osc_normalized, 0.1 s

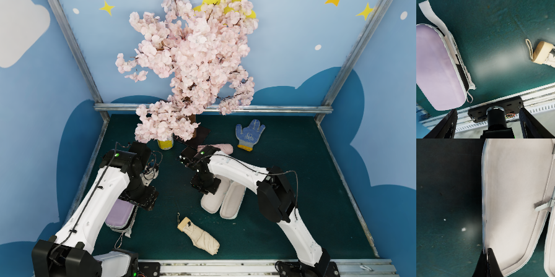R 285 47 44, -1 -3 -100, -46 -89 3, 2. L 188 266 162, -1 0 -100, -37 -93 0, 71. Camera -122 67 891, 63 -3 -78, -1 -100 3

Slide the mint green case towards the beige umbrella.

[-0.007, 0.017, -0.006, 0.000, 0.000, -0.009, 1.00, 0.000, 0.000, 0.000, 0.000, 0.000, 0.000, -0.55]
